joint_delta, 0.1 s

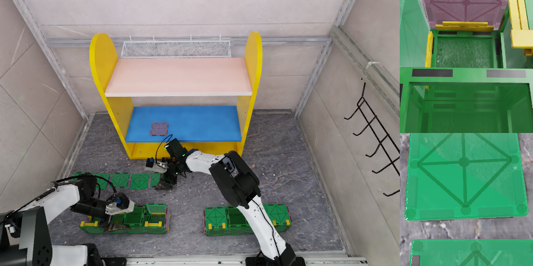R joints 42 137 95 -17 -33 -38, 344 130 16, -4 70 -72, 100 1 -5, 93. L joints 10 78 32 -55 46 104, 160 206 78, -1 -75 -66, -100 1 0, 81. Camera -123 -52 888, 64 0 -77, -1 -100 -1

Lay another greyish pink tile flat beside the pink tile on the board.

R508428527387535599501 L500500500500500500488
